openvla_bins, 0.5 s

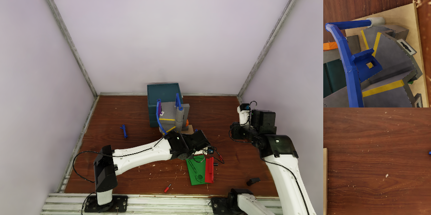R 346 92 707, 1 -9 100, 100 1 -1, 27. L 127 175 743, 24 7 97, -10 99 -5, 31. Camera 874, 0 -64 -77

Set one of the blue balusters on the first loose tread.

128 128 128 128 128 128 69 128 128 128 128 129 127 81
